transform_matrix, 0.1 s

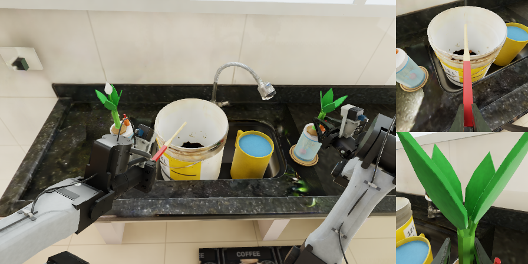R 442 -429 185, 91 40 9, 40 -92 -2, 28. L 275 94 184, 74 -37 -56, -45 -89 -1, 10. Camera -120 6 702, 70 -6 -71, -4 -100 4
right matrix: -0.075 0.400 0.913 0.442 -0.056 -0.916 0.396 -0.429 0.996 -0.022 0.092 0.185; gripper: 0.028
left matrix: 0.497 -0.448 0.743 0.275 -0.254 -0.894 -0.369 0.094 0.830 -0.005 -0.558 0.184; gripper: 0.010

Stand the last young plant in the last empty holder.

right matrix: -0.084 0.398 0.914 0.442 -0.048 -0.917 0.395 -0.430 0.995 -0.011 0.096 0.188; gripper: 0.027
left matrix: 0.498 -0.449 0.742 0.275 -0.254 -0.894 -0.370 0.094 0.829 -0.004 -0.559 0.184; gripper: 0.000
